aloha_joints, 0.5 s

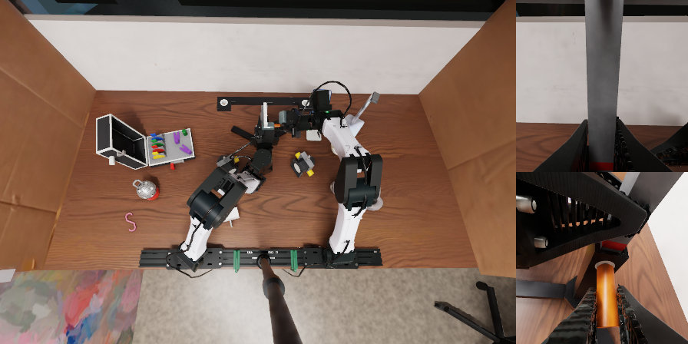R joints 7 126 100 -35 -59 -80, 482 -49 154, 15 88 -45, 94 2 34, 15. L joints -40 123 59 74 -39 6, 478 2 201, 99 1 14, 1 -100 -1, 20. Camera 26 39 902, 33 -2 -94, 0 -100 2
[-0.697, 2.152, 1.036, 1.297, -0.685, 0.111, 0.22, 0.121, 2.199, 1.748, -0.617, -1.031, -1.400, 0.17]

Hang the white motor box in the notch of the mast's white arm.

[-0.704, 2.146, 1.033, 1.289, -0.701, 0.110, 0.56, 0.111, 2.194, 1.736, -0.610, -1.045, -1.401, 0.82]
